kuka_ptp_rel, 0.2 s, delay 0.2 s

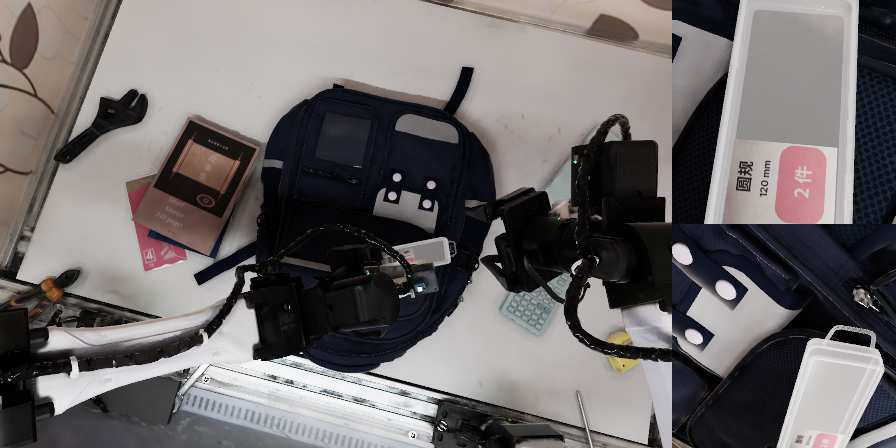R joints 15 86 78 -69 -20 70, 278 -170 187, 11 40 -91, -78 -53 -33, 64. L joints -65 95 55 -11 -16 9, 220 -58 101, 51 -44 -74, -84 -45 -30, 41. Camera 154 1 749, 16 4 -99, 24 -97 0

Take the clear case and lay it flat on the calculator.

R: GRIP(65.1)
L: PTP_REL {A1 -0.04, A2 0.05, A3 0.19, A4 0.01, A5 -0.17, A6 -0.07}
L: GRIP(36.6)
